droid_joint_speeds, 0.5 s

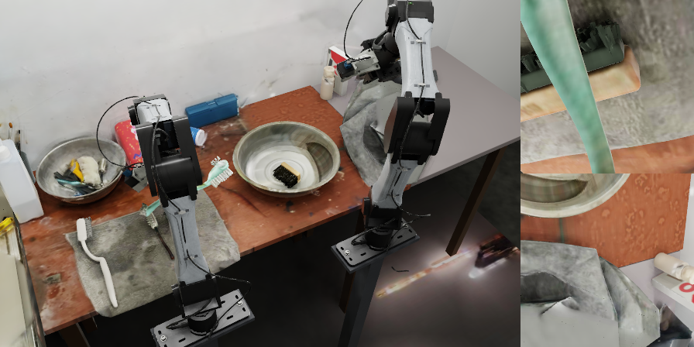R joints -32 78 98 -86 -17 -117, 253 -330 309, 48 5 -87, 87 -4 48, 21. L joints -9 107 83 -74 12 -76, 303 148 98, -16 -18 -97, 92 -38 -8, 9. Camera -526 374 1007, 62 -33 -71, -47 -88 0

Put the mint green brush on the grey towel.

[0.00, 0.00, 0.00, 0.00, 0.00, 0.00, 0.77, 0.33, 0.02, -0.04, -0.09, 0.08, -0.34, 0.95]
